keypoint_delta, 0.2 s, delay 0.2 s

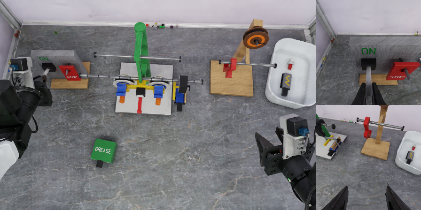R 273 601 133, -20 53 82, 97 0 23, 50. L -350 672 319, 1 49 87, 100 0 -1, 9. Camera 817, 0 94 33, 100 0 0

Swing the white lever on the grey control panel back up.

R500500500496500499504500501 L508467525499578429508578431
